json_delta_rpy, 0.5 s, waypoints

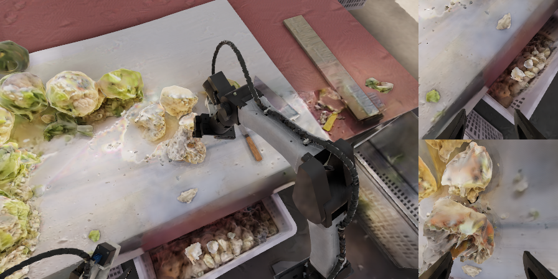R 477 -116 91, 24 30 -93, -25 -90 -35, 80. L 231 223 128, 41 -49 -77, -77 -64 0, 57. Camera 160 26 746, 41 -19 -89, -41 -91 1

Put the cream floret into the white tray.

{"right": {"position": {"x": 51.8, "y": 5.3, "z": 9.9}, "rotation": {"roll": 2.2, "pitch": -2.2, "yaw": -11.6}, "grip": 0.95}, "left": {"position": {"x": 0.0, "y": -0.1, "z": 0.1}, "grip": 0.62}}
